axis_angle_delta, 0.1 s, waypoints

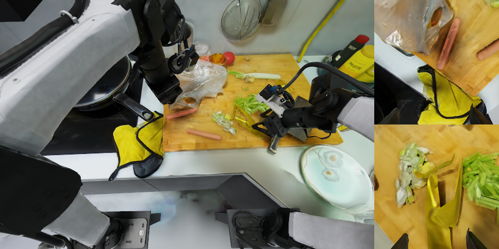R 318 -242 95, 41 44 -80, 72 -70 -2, 56. L 362 73 199, 23 -6 -97, -81 -57 -15, 71. Camera 58 10 546, 48 -1 -87, -2 -100 0

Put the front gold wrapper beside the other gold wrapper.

right position: 0.1 0.4 0.0; rotation: 0.53 -0.57 0.64 2.6; gripper: 5.5
left position: 1.3 -1.9 -4.2; rotation: 0.49 0.12 -0.86 8.9; gripper: 5.7
